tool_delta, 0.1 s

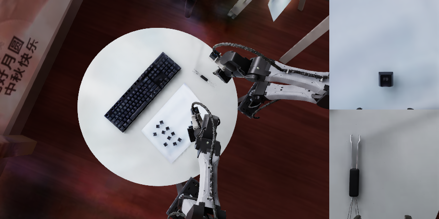R 250 944 292, -36 89 28, 62 0 78, 38. L 145 971 27, -10 93 34, 96 0 27, 38. Camera 1031, 0 99 11, 100 0 0

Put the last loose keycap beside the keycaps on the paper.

R500500500500500500501 L500501519500500500501
